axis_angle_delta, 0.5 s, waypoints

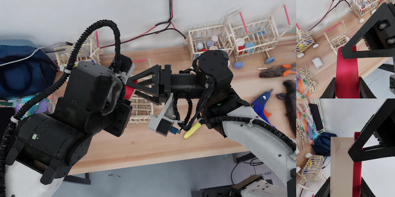R 285 31 250, 16 98 -7, -1 7 100, 40. L 245 63 265, 47 -34 -82, -56 -83 3, 34. Camera 53 24 816, 33 -4 -94, -13 -99 0

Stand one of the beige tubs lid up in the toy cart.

right position: 0.0 0.0 -0.1; rotation: -1.00 -0.09 0.00 0.3; gripper: 5.6
left position: 0.0 0.0 0.2; rotation: -0.65 -0.76 -0.02 0.6; gripper: 2.9
